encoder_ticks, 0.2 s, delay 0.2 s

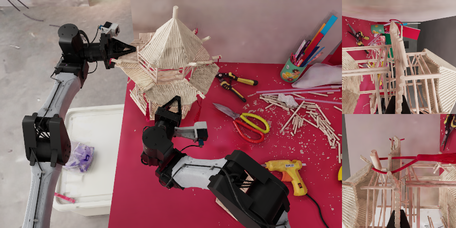R joints 51 124 69 58 72 90, 430 -37 188, 93 -36 1, 3 4 -100, 5. L joints -4 167 152 19 83 -92, 613 100 192, 6 -100 0, -4 0 100, 7. Camera -14 -7 887, 50 -2 -87, -1 -100 1
2626,3463,2829,2713,2865,3073,5,2004,3949,3773,2268,2991,1003,7

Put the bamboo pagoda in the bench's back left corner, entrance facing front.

2632,3513,2830,2720,2862,3066,0,2003,3973,3748,2278,2974,995,1
